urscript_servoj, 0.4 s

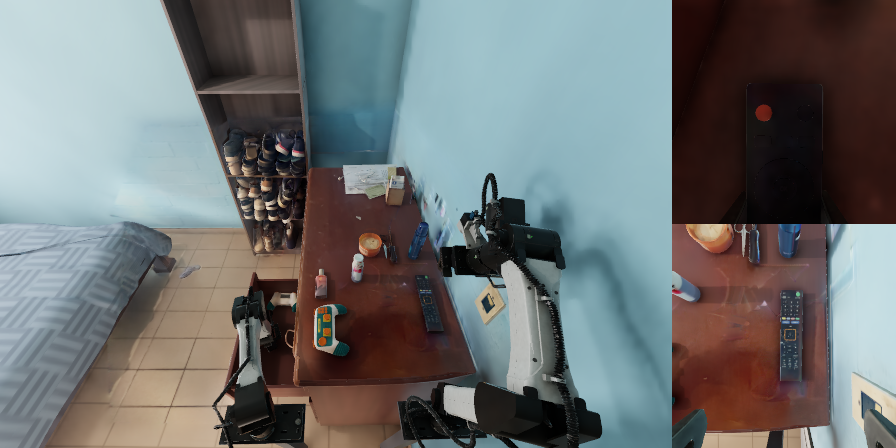R joints -14 77 98 -85 -7 -10, 270 -274 305, 45 1 -89, -3 -100 -2, 94. L joints 17 192 94 31 -2 -4, 386 353 -405, 38 15 -91, 36 -93 0, 39. Camera -96 43 839, 70 -1 -72, -2 -100 0
servoj([-0.2385, 1.3394, 1.7025, -1.4798, -0.1150, -0.1781]) # right
rq_move(0) # right
servoj([0.2949, 3.3479, 1.6486, 0.5457, -0.0312, -0.0665]) # left
rq_move(150) # left

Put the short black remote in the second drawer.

servoj([0.2951, 3.3614, 1.6592, 0.5504, -0.0326, -0.0686]) # left
rq_move(180) # left
